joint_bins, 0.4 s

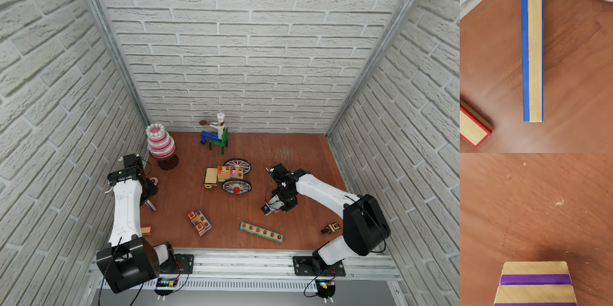R joints 30 90 60 -58 0 -92, 234 -172 58, 1 0 -100, 85 52 1, 31. L joints 21 70 64 -71 -8 -29, 215 409 160, 15 21 -97, 77 -64 -1, 40. Camera -115 67 889, 62 0 -79, 1 -100 1

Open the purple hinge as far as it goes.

167 132 138 121 129 221 0 128 128 128 128 128 128 109
